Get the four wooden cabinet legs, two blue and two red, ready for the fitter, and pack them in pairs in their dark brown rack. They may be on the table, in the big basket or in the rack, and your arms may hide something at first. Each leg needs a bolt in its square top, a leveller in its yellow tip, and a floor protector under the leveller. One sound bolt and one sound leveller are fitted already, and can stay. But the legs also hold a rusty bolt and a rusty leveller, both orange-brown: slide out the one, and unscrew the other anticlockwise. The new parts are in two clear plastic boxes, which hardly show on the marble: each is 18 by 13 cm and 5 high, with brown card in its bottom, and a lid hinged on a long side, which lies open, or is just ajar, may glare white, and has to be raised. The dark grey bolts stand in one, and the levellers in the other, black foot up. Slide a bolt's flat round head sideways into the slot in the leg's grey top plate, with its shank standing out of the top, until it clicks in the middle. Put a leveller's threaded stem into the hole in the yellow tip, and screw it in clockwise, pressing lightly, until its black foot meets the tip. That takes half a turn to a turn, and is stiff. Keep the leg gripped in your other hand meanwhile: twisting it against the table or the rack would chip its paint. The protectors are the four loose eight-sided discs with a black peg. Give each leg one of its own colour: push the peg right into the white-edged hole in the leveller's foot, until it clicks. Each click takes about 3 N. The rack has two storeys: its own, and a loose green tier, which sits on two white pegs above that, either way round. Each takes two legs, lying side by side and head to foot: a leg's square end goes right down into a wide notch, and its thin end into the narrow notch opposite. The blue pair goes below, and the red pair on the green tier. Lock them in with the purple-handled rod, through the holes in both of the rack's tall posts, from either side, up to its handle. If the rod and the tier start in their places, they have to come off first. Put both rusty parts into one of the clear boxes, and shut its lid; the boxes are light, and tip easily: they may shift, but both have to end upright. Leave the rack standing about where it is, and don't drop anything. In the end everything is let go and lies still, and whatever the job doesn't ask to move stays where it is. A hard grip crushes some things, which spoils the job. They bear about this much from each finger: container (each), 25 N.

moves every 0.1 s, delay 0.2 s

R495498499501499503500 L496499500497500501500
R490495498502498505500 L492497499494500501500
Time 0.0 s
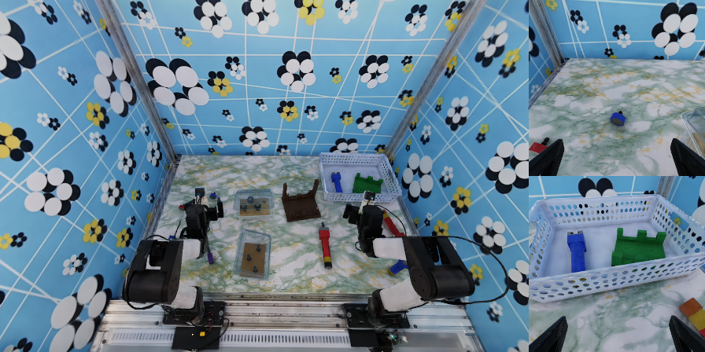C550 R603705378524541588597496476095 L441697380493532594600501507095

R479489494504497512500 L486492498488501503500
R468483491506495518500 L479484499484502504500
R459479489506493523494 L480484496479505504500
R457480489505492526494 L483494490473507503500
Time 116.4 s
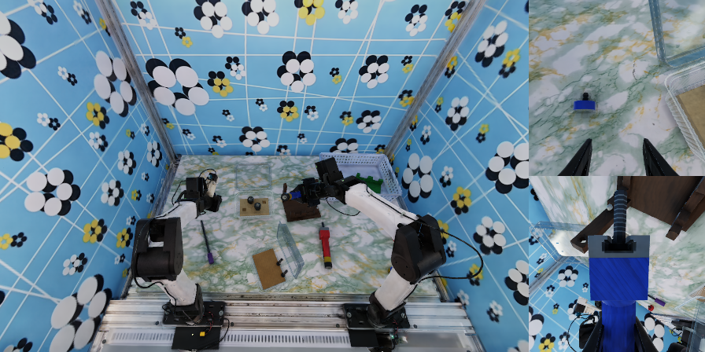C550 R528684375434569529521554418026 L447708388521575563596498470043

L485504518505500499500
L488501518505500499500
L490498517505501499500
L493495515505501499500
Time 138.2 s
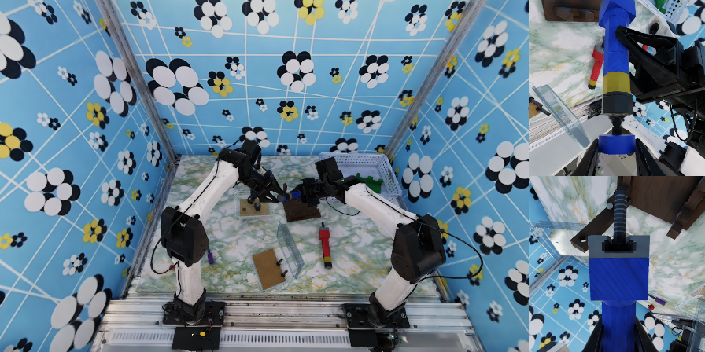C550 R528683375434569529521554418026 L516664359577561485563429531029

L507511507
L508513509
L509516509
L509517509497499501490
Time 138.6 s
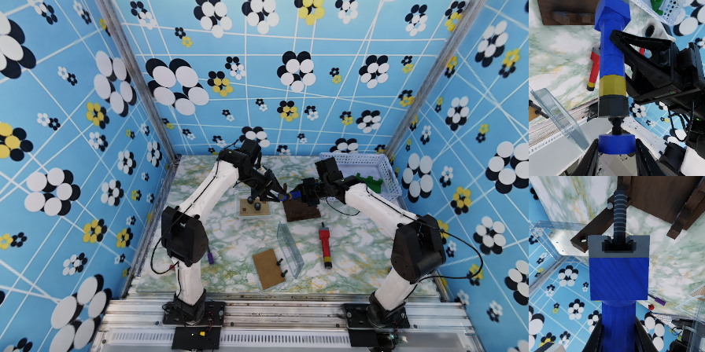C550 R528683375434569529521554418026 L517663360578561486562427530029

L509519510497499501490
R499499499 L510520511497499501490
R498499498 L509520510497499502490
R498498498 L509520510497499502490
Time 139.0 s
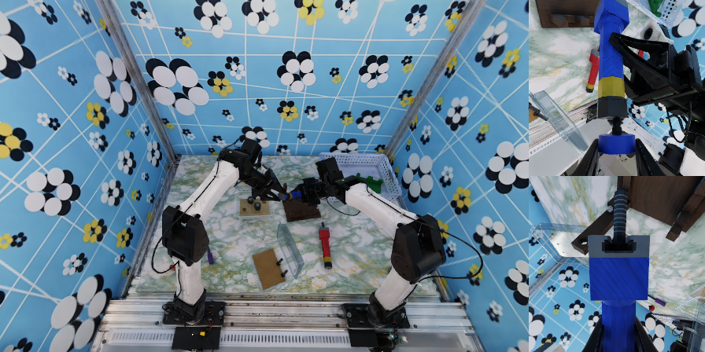C550 R529684376434569530520554418026 L517664361578561486562427530029

R498497498 L509520510498499502490
R497496498 L509519510
R497496498 L508519510
R497497498 L508519509
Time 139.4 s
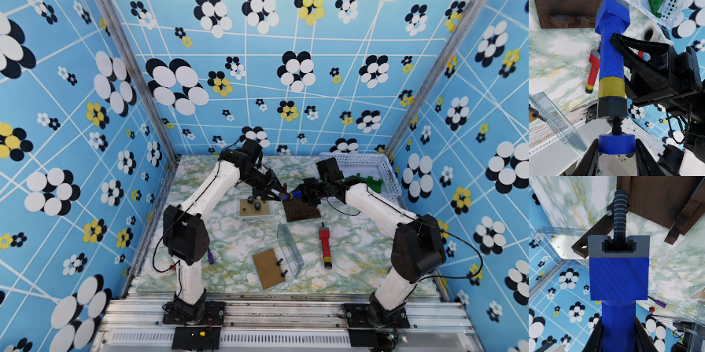C550 R529684376435570530520554418026 L518664362578560486561427531029

R497497498 L508519509
R497497498 L508519509
R497497498 L508519509
R497496498 L508518509
R494494498501498502490 L506516508
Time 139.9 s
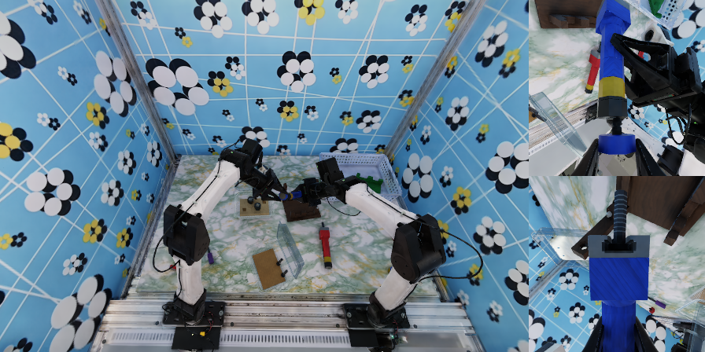C550 R530685376436571530520553417026 L518665362579560486561428532029

R492493498501497503490 L504514507
R492492498502497503490 L504514507
R492492498502497503490 L504514507
R492492498502497503490 L503512506
R492492498502497503490 L503511506
R492492498502497503490 L501509504500500502490
R492492498502497503490 L500506502
R492492498502497503490 L499503500
R493493499502498503490 L497500498500501501490
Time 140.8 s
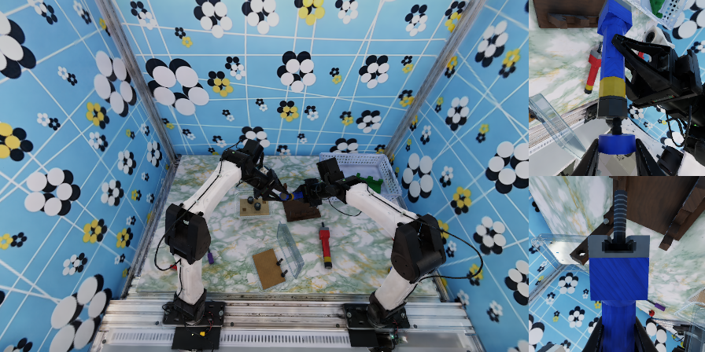C550 R531686376437572530520552417026 L519665362579560485561428533029

R494493499502498503490 L496497497
R494493500502498503490 L495495496
R496494500 L495493495
R497495501 L494492493
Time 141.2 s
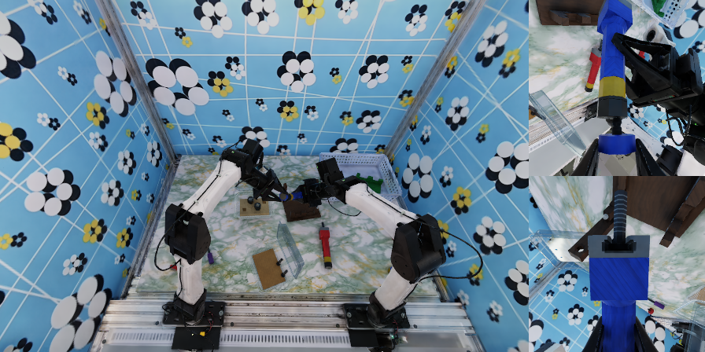C550 R530685376435571529520553417026 L518665361578560485562429533029

R499496501 L494492492
R501497502 L494494491
R503499502 L496498494
R505501502500502498490 L498501496
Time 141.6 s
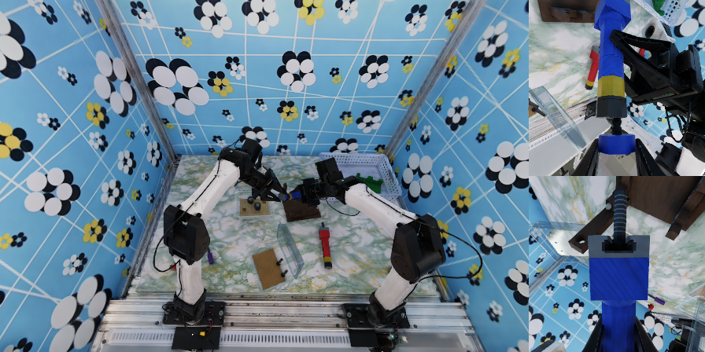C550 R528684375432568528521554419026 L517663360578560485562429533029

R507502503500503497490 L499503497
R507502503500503497490 L499504498
R507501503500503497490 L499504498
R506501502499503498490 L499504498
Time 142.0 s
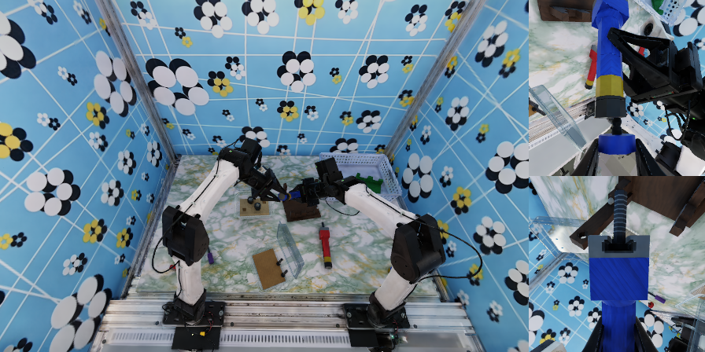C550 R527683375432568528521555419026 L517663360578560485562428533029

R506501502499502498490 L499503498
R505501501 L499503497
R505501501 L498503497
R504501501 L498503497
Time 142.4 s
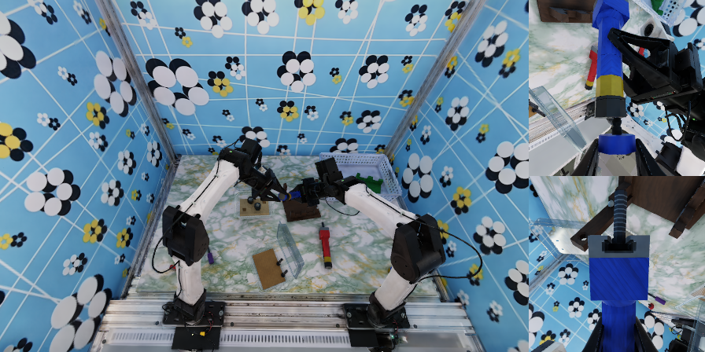C550 R528684375433568529521554419026 L517663360578560485561428533029

R503499502 L498502497
R502498502 L498500498
R501497503 L498499498
R500498502 L498498498
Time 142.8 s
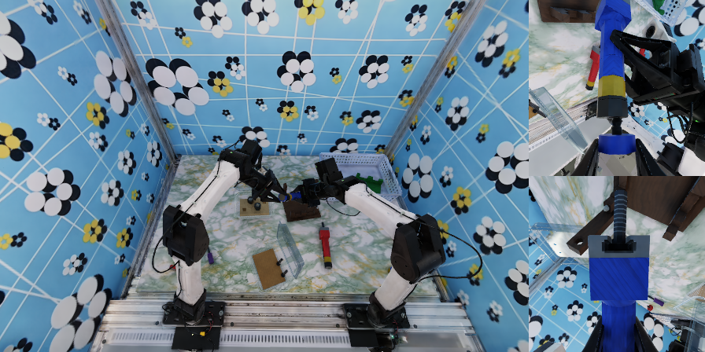C550 R529684375434570528521553418026 L517664360578560484562428532029

L499497498
R500502501 L499497497
R501502501 L499497497
R501502501 L499497497
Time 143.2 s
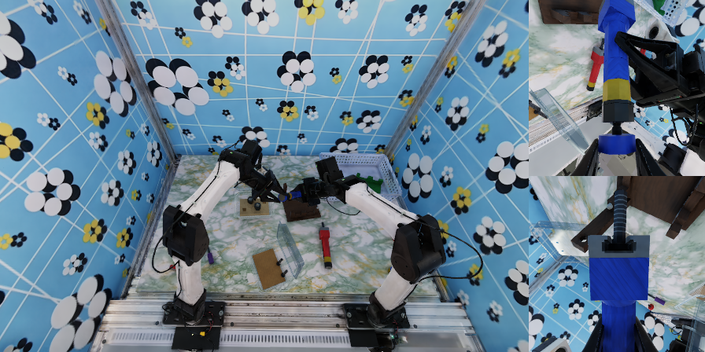C550 R528683375434569528521554418026 L517665360578561485562428532029

R501503500 L499498498
R501503500 L499499498
R501504500 L500499498
R501504500 L500499498
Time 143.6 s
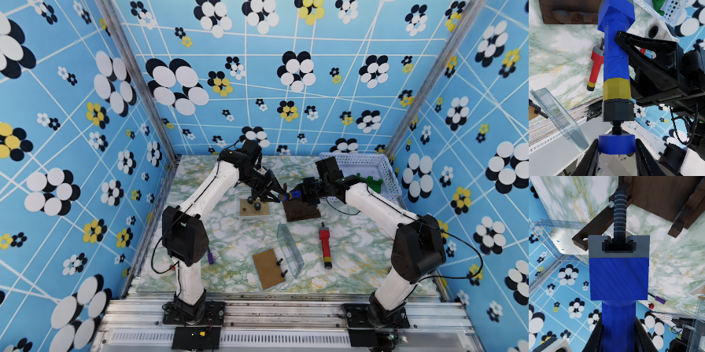C550 R528683375433569528521554418026 L517664360578561485562428532029

R501503500
R501504500
R501504500
R501503500
R501503500
R501503500
R501503500
R501503500
R501503500
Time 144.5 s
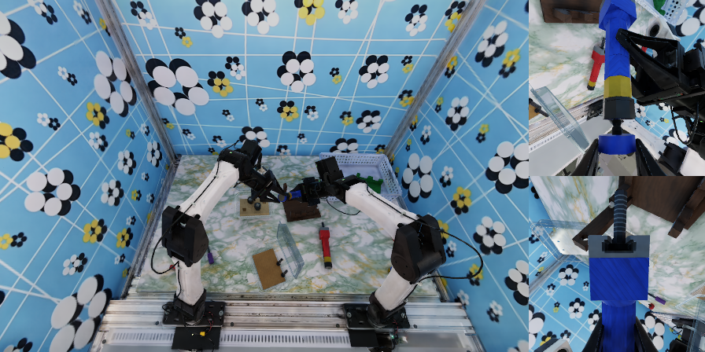C550 R528683376433569529521554419026 L517664360578561485562429532029

R501503499
R501503499
R500503499
hold
hold
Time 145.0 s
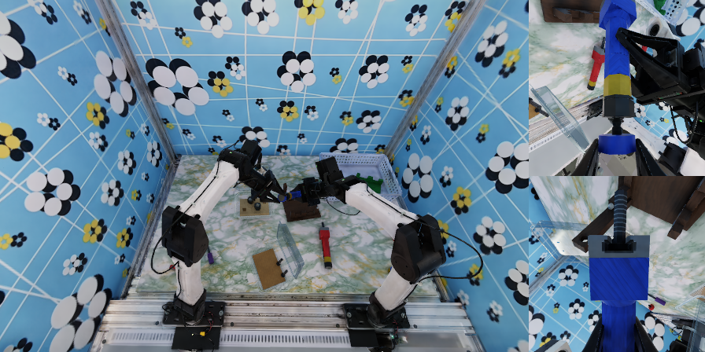C550 R528683376433569529521554418026 L517664360578561485562429532029

hold
L500498500
L500497499
L499497499
L499496498
L499497498
L499498499
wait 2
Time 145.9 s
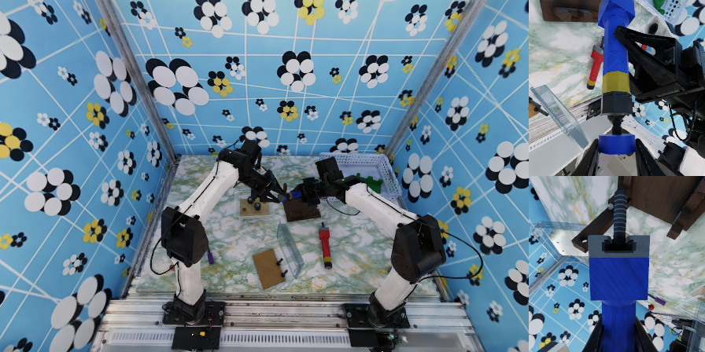C550 R528683376434569529521554418026 L517663359578561485562428532029

hold
hold
hold
L501501501
L501502502
